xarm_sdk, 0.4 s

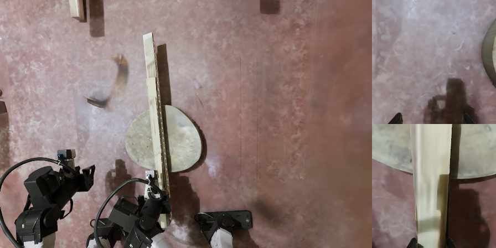R 172 -13 128, 19 0 -98, -3 -100 0, 23. L 285 232 170, 32 0 -95, -4 -100 -1, 51. Camera 422 -251 903, -3 15 -99, -13 -98 -14
right.set_servo_cartesian([172.5, -13.2, 127.8, -179.9, -10.8, -2.0])
right.set_gripper_position(216)
left.set_servo_cartesian([285.4, 231.9, 169.7, -179.2, -18.7, -2.4])
left.set_gripper_position(468)

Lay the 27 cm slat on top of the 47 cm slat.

right.set_gripper_position(447)
left.set_servo_cartesian([285.2, 232.1, 169.9, -179.2, -18.7, -2.4])
left.set_gripper_position(474)
